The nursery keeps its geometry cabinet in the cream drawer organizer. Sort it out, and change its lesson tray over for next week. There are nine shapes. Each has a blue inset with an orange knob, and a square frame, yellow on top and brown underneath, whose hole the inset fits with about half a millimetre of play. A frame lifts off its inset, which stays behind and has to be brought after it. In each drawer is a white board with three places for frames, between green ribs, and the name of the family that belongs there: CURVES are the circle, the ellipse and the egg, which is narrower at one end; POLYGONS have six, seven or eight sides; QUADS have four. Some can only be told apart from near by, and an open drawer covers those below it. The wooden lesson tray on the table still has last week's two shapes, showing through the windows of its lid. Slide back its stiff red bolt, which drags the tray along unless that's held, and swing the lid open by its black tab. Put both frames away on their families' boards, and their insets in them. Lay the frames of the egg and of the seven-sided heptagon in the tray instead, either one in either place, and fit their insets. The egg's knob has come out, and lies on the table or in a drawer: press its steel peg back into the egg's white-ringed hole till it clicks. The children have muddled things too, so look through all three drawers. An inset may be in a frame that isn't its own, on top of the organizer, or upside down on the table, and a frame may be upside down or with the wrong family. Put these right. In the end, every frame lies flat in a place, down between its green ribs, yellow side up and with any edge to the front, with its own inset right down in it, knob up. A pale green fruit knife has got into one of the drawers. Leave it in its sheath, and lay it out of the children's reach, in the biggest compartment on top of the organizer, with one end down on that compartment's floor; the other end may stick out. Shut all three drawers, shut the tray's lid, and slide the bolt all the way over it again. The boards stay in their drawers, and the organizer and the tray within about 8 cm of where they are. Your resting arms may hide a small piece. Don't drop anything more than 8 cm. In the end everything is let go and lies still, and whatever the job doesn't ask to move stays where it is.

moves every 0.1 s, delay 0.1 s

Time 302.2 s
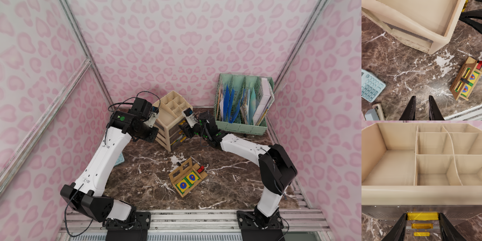C550 R500670387434539564570500572049 L465653357515591539592502461019

R529499471
R531499469
R531499470499500499490
R529499472498500498490
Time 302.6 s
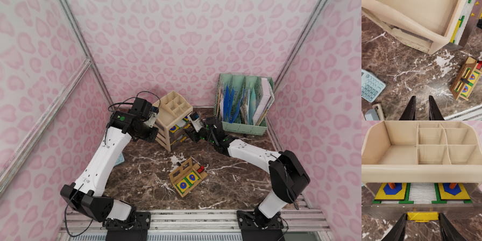C550 R508670380434539565570500572049 L465653357515591539592502461019

R523499477497499497490
R521499479497499497490
R520499481
R520499481
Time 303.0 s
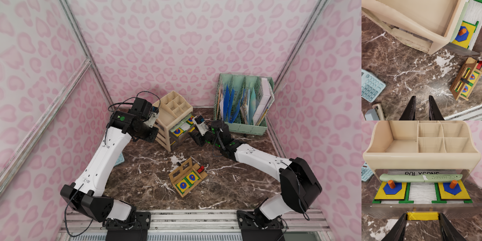C550 R513670374435540564570500571049 L465653357515591539592502461019

R517499483
R515499485
R514499486
R514499486
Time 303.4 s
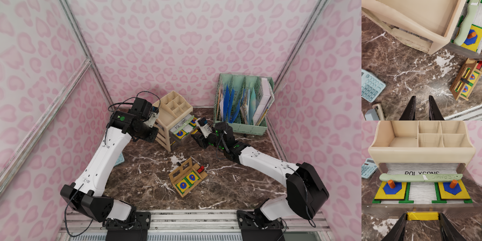C550 R517669371435541564570500571049 L465653357515591539592502461019

R513498488
R512498489
R511499489
R510498490
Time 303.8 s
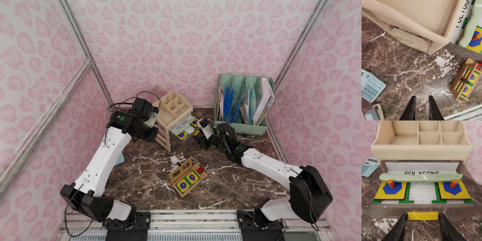C550 R518669370435542564570500571049 L465653357515591539592502461019

R509498492
R508498493
R508498493
R508498493
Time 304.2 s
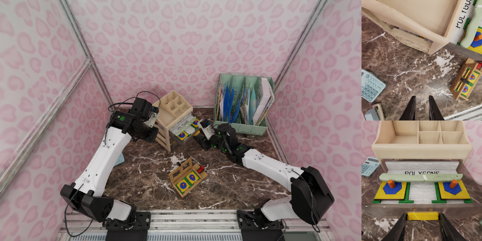C550 R519669369435542564570500571049 L465653357515591539592502461019

R506498494
R503498497
R501498499
hold
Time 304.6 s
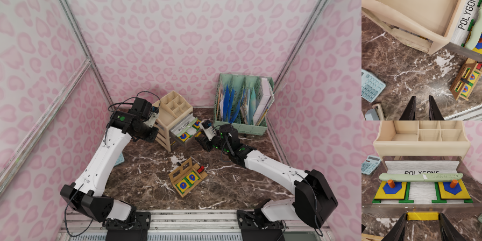C550 R521669367435543563570500571049 L465653357515591539592502461019

hold
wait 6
R498498500501500501516
R498498499501499501516
R498499499501499501512 L513495506502503501500
